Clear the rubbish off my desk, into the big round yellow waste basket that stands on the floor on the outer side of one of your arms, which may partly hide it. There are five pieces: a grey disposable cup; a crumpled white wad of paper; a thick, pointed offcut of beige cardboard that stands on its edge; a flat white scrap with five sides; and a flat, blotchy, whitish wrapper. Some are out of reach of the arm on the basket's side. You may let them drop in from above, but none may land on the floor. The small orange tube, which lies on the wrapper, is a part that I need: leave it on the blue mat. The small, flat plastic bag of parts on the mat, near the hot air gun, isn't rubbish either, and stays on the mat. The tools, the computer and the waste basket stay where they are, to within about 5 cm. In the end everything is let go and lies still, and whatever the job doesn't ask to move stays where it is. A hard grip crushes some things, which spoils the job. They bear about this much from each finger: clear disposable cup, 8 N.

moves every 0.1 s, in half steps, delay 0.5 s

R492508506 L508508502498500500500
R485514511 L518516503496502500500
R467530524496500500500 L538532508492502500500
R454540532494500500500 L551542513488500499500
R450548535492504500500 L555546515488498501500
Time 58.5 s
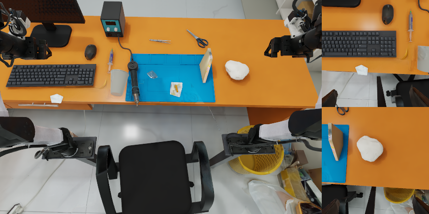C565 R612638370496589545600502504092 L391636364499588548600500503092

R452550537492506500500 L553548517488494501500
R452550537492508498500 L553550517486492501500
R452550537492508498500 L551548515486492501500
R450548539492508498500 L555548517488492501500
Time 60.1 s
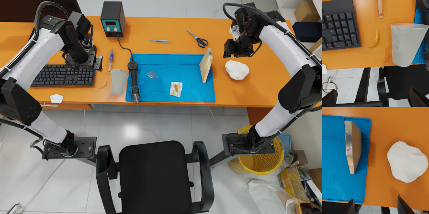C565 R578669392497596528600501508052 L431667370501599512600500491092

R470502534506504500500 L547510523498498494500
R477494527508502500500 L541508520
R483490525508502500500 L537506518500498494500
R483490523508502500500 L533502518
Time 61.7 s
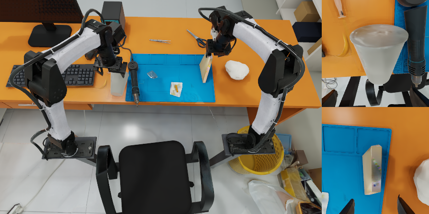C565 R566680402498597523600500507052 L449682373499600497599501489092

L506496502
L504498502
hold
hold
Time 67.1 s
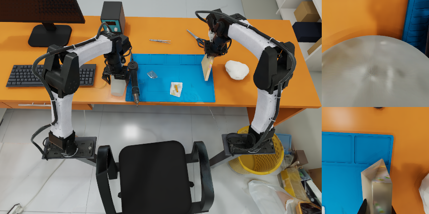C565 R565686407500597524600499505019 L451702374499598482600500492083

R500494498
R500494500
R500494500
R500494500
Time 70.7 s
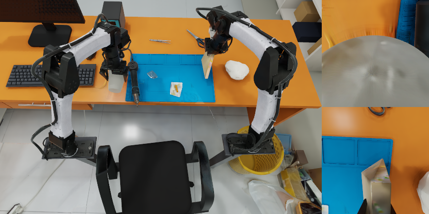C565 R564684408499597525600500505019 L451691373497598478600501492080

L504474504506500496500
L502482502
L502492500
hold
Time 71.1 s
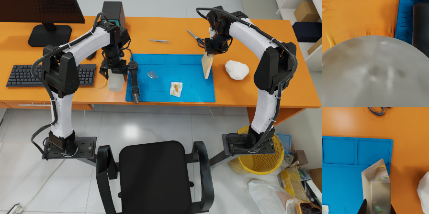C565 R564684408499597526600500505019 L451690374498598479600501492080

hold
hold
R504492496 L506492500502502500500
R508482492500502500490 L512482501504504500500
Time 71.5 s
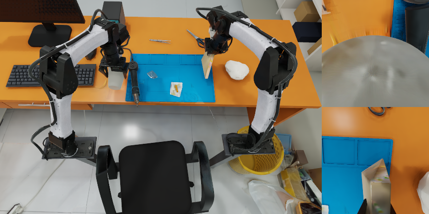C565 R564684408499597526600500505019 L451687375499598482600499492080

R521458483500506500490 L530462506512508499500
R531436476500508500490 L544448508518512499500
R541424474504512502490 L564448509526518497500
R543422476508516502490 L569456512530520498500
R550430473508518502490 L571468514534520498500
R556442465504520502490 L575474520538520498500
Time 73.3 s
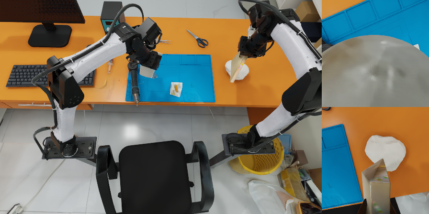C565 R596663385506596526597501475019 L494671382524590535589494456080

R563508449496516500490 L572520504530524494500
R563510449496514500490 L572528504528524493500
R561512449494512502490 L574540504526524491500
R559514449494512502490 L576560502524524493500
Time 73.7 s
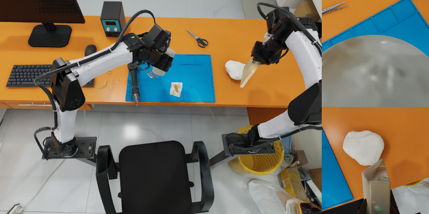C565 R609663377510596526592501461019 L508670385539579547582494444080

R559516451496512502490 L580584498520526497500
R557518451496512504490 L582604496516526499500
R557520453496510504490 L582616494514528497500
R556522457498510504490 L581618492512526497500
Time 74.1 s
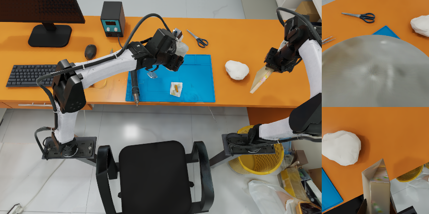C565 R621663368514596524586500449019 L522664388556560557574495433080

R554528457498508504490 L565630489508524500500
R554532455498508504490 L553638487506520502500
R550534457498508504490 L543636486504518504500
R548536455498508504490 L531636484500514508500
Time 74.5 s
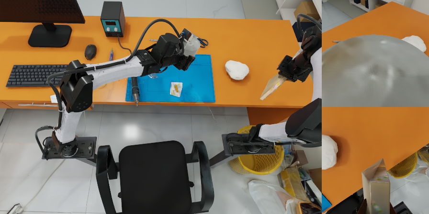C565 R633665359517596521579499439019 L535665391569542559566497425080

R548538455498508504490 L521636481497510510500
R546538454498508504490 L517628481495508510500
R546540454498506504490 L511616481495508512500
R546542454500506506490 L507608480495506512500
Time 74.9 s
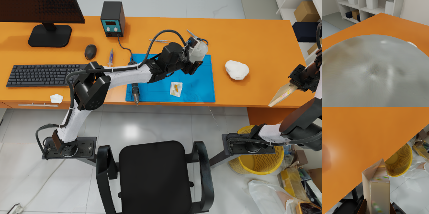C565 R644669350520596519572499430019 L544674393577531556559498419080

R544542454500506506490 L503598482495504512500
R544546454498508508490 L501592482495504512500
R542552456497508510490 L501590482495504512500
R540552460497506510490 L501586482495504512500
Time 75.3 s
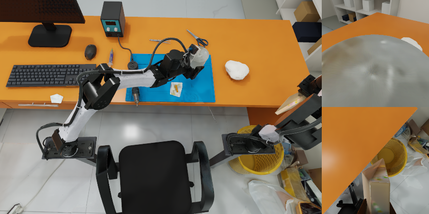C565 R654675341523596517564498423019 L547683393579530554557499418080

R523540473499502510490 L501586482493504512500
R519534481500500508490 L501584480493504512500
R519532485502500508490 L501584482493504512500
R519534483501500510490 L499574484495504512500
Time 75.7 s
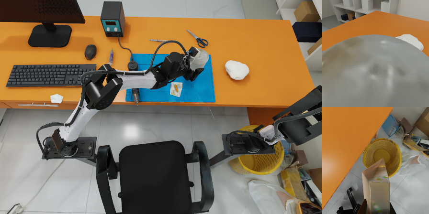C565 R664680332525596515556498417019 L547685393579529554556499417080

R513534487499500510490 L501542488498502506500
R508530492502500508490 L500506496
R506526494502498508490 L502492500
R506524494501500510490 L500494500
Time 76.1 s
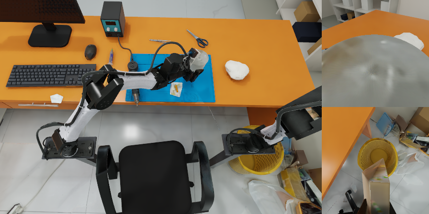C565 R669684327526596513551498414019 L547690392579532552556499417080

R506524496502498508490 L500494502
R506522498502498508490 L500494502
R506522496502498508490 L500496502
R502522500502498508490 L500494500
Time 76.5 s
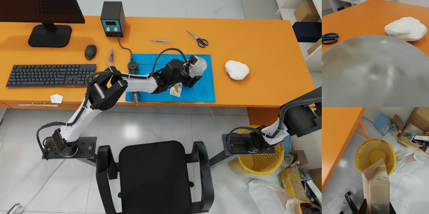C565 R672686323526596512549498413019 L547696390579535551555499416080

R500518504502498508490 L500496500
R498518506502496508490 L500496502
R498518506502496508490 L500496500
R496518506502496508490
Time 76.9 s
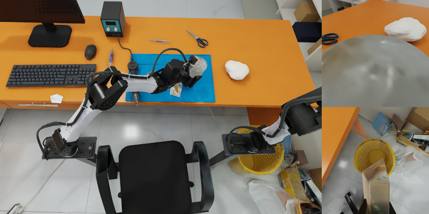C565 R673687322526596512548498412019 L547696390579535551555499416080

R496516506502496508490
R498512506502498506490
R498508504
R500502502
R500500502
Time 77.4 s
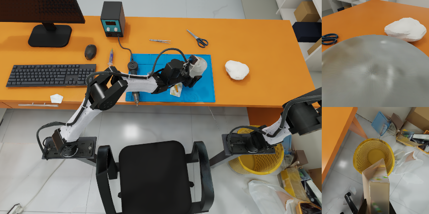C565 R674688321525596512548498412019 L547696390579535551555499416080

hold
hold
hold
R500500500500500500540 L500498500500500500512
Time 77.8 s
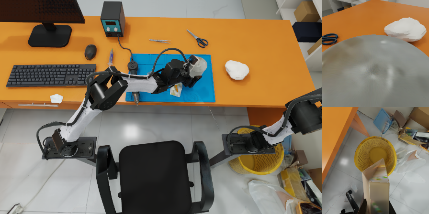C565 R673690322523597513549500413019 L547696390579535551555499416080

R500500500500500500540 L500498502500500500512
R500500500500500500540 L500498500500500500506
R500500500500500500535
R500500500500500500527
R500500500500500500510
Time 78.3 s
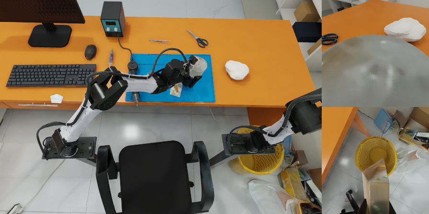C565 R673690322522597513549500413031 L547696390579535551555499416085

hold
hold
hold
R491496510500494498500 L490494495
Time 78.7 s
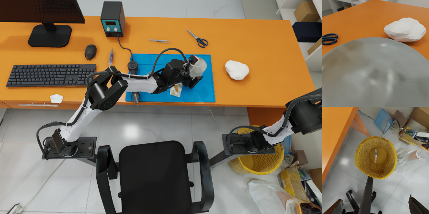C565 R673690322522597513549500413091 L547696390579535551555499416091

R485494517502490496500 L481490489
R466490536505478490500 L461476476
R449482553509466486500 L450444467504500494500
R440478565511458485500 L444422465504500492500
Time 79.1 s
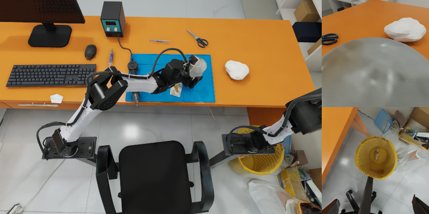C565 R673690322522597513549500413091 L547696390579535551555499416091

R438478567513458483500 L444420463504500492500
R436484569513456485500 L442430461504500492500
R434488569515456487500 L438444461504500494500
R434490569515456487500 L432458466500496500500
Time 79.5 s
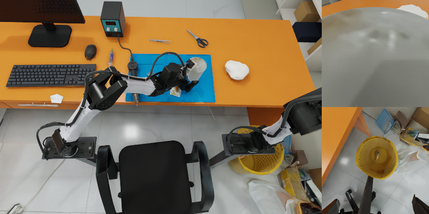C565 R669689326524596516555500417091 L541700386577539550555499416091

R432492566515456489500 L429462472498494502500
R430494564517458489500 L423468484498488504500
R430496564517458491500 L416478496496482508500
R425496560516456493500 L412486501491478510500
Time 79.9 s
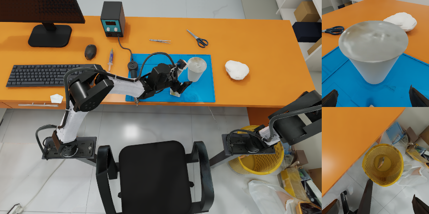C565 R660687336527592528573500431091 L530691379578537551555499416091

R423496556518456493500 L407488507491476510500
R419496550518456493500 L405484511492474508500
R415496548518456495500 L405484511492474508500
R412498541518456497500 L405486509490474507500
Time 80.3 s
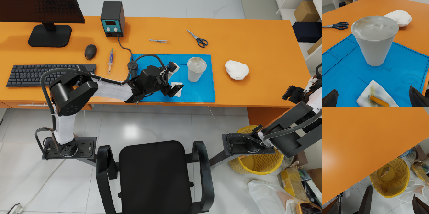C565 R649686347524588542587500450091 L519688372575541551556500417091

R410498537520456497500 L403488509490474507500
R408498533520456499500 L403488509490472505500
R408498531520454499500 L405490507490472505500
R406498529518454501500 L406492505490474505500
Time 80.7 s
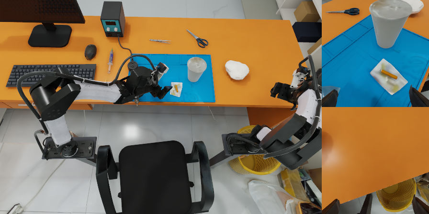C565 R638686356517582555596500471091 L504688371567550555563501423091

R405498525518456503500 L406492505490474505500
R405498521518456503500 L406494505490474507500
R405498519518456505500 L406494505490474507500
R403500517518456505500 L406494503488474505500
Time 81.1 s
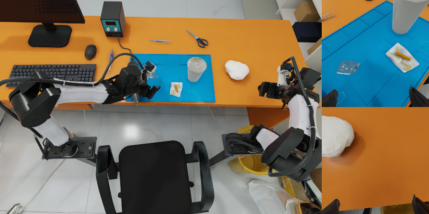C565 R624685362504575566600500494091 L490687369557558558571500430091

R401500515518456507500 L406494503488474505500
R401500511516458509500 L408494501488474505500
R403502509514458509500 L410496499488476505500
R403504509511458511500 L410498499488476505500
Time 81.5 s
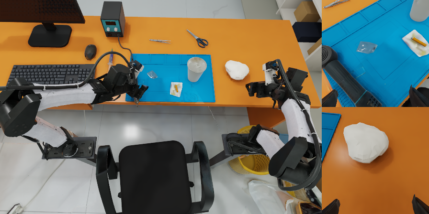C565 R610685366487568572598500518091 L475687368547566559578500437091

R403508507509458513500 L410500497488478503500
R404508505509456513500 L412500495486480503500
R402508503507456512500 L412502493486480503500
R402504503507456514500 L416500492486482503500
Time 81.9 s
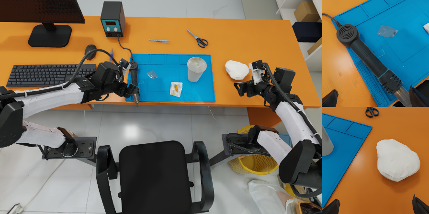C565 R595683370468558575591497540091 L460687367536573559585500447091

R404504501507456514500 L418500492486484503500
R422500498505464512500 L416500490486486503500
R438496493503472510500 L418498492486486503500
R450488497504476508500 L420496494486488503500
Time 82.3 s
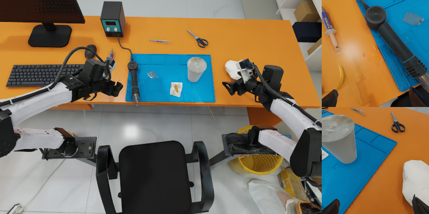C565 R581684374449551570580498560091 L444686366525578557591500459091

R464486498504484506500 L422494496488488501500
R476484501504490504500 L424486500490488501500
R484476505508494502500 L426480504492490500500
R486478505506494502500 L426478506492490500492
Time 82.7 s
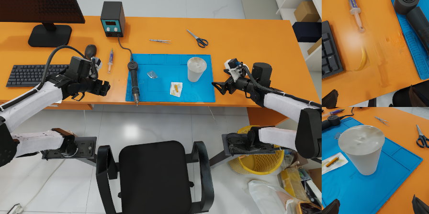C565 R569685375434545561568500573091 L429687364516584551596500470091

R486478505506494502500 L424480506492490500492
R486478505506494502500 L424486506490490501500
R490480505506496502500 L424494506488490501500
R494488504 L422500504488490499500
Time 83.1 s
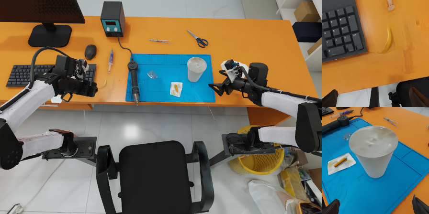C565 R566686374431545557564502576091 L414689360508590542598500481091

R498492502 L420502504488492499500
R500494502 L420508504488492499500
R500496502 L426512504488492499500
L434512504490494499500
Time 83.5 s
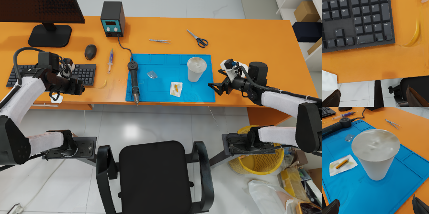C565 R565684374429543556563502578091 L401689359503593536600500492083

L448508505492496500500
L458508506494496498500
L464508508496498498500
L470508508496498498500
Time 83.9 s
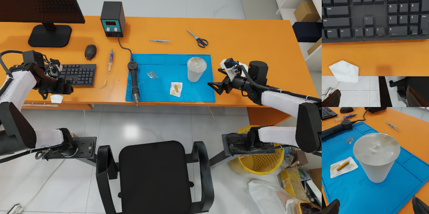C565 R565683375429542556562501578091 L387692358500596528600499501083

L473506511498498498500
L475502513
L475500515502498500500
L477500517502498500500
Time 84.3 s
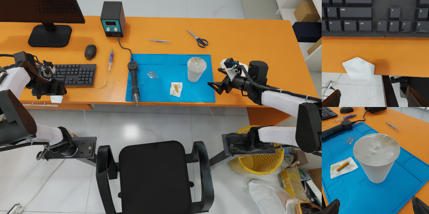C565 R565683375429542556562501578091 L380695356500597523600499505083

L475502517
L475502515502496500500
L479498515
L483496515
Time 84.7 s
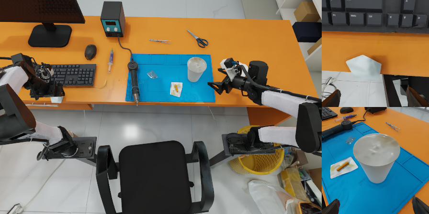C565 R565683375429542556562501578091 L378697355500598520600499506083

L485494515
L485494515
L487492515
L487492515
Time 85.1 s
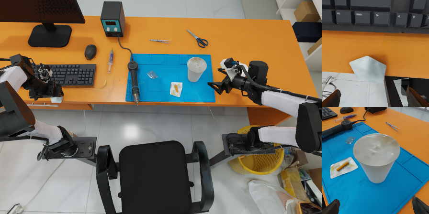C565 R565683375429542556562501578091 L376698355500598519600498507083

L489494513
L494498508
L498500504
hold
hold
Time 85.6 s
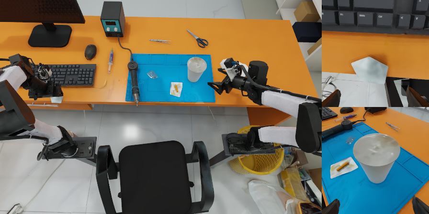C565 R565683375429542556562501578091 L375698356500598520600499508083

hold
hold
hold
R492504508 L500508500
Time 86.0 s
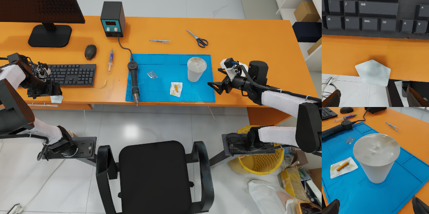C565 R565683375429542556562501578091 L374698357500598520600499508083

R485510513 L498518500
R464528528 L500534496
R452542541494502498500 L505552488
R449546547492506498500 L509564478492502496500
R456546546490508497500 L513560473490502495500
R462540540492508500500 L513548475490502495500
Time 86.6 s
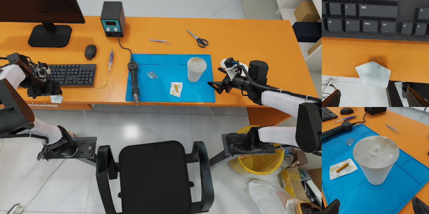C565 R563683376428540557561499579091 L373698359499597522600499508083

R468536536492508500500 L513538477492500496500
R472532529492508500500 L513532477492500496500
R479528523494508498500 L513530477492500496500
R483524519494506498500 L513526477492500496500
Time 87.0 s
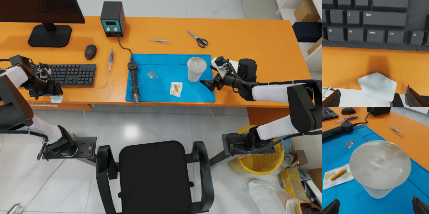C565 R554688382427540555559498580091 L372704360498597524600500507083

R487522517494506498500 L513524477492500498500
R487520515494506498500 L513522477492500498500
R487520513496504500500 L513522479492500498500
R489520513 L513522479492500498500
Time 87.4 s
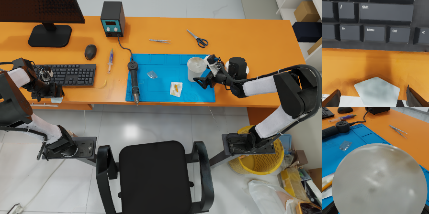C565 R549691387427540556560499580091 L372707360498597523600500507083

R491522512494504498500 L513522477492500498500
R489520509494504498500 L513520477492500498500
R492516508496504498500 L513520477492500498500
R498516504494504498500 L513518479494500498500
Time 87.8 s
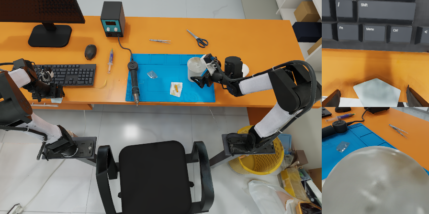C565 R547693389428540556561499579091 L372707360499597523600500507083

R500516502494504500500 L509514482
R500514502494504500500 L505508488
R500514502 L505508488
R500516502 L505508488
